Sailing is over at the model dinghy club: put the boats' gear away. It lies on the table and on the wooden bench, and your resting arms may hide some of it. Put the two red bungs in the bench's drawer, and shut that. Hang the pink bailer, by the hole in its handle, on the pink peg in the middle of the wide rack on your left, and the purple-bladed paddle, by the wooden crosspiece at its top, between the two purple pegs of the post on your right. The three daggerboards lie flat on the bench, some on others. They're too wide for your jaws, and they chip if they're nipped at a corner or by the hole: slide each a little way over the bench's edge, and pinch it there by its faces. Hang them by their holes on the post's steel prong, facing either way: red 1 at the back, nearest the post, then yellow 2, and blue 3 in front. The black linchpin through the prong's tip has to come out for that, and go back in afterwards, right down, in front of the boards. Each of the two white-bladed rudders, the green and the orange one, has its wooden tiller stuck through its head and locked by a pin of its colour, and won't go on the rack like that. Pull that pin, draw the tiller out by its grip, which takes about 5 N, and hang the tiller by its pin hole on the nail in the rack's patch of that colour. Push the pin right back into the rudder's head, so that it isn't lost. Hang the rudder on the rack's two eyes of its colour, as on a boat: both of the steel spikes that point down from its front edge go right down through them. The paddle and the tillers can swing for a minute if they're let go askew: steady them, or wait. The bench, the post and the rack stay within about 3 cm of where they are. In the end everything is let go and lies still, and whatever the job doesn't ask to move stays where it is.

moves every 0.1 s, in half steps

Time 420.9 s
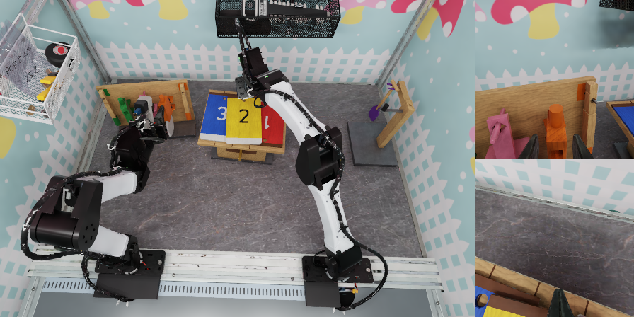C561 R507692428484573567597500523000 L438679397515501599599502485029

R504516496
R502514498
R502514496
R502514496
R502514496
R502514498
R502514496
R502512496
R502512496
R502514496
R502514498
R502514498
R502512496
R502514498
R502514498
R502512498
R502514496
R502512498
R502514496
R502516496
R504520498
R504530498
R504540498
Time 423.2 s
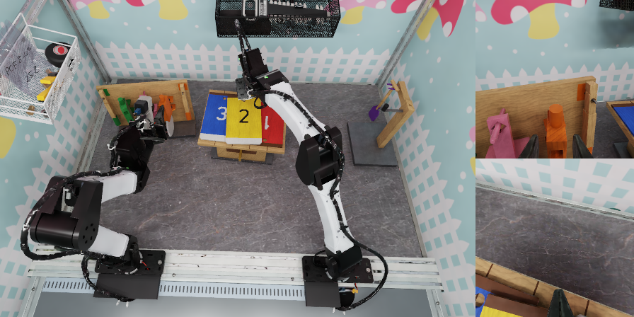C561 R507694428485574566597499523000 L438679397515501599599502485029

R504542498
R504532500498500500500
R502516502
R504518496498500500500
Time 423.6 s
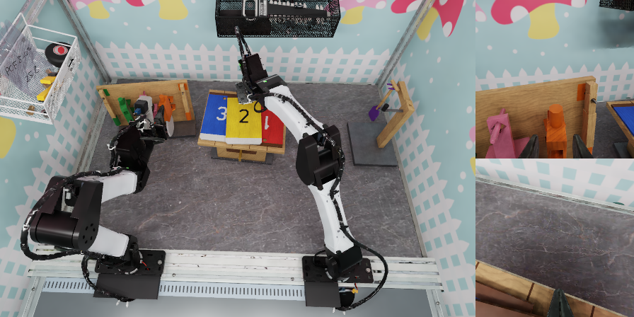C561 R508699428485574566597499523000 L438679397515501599599502485029

R504522492496500498500
R505528488492500496500
R507526484492500496500
R507530484490500494500
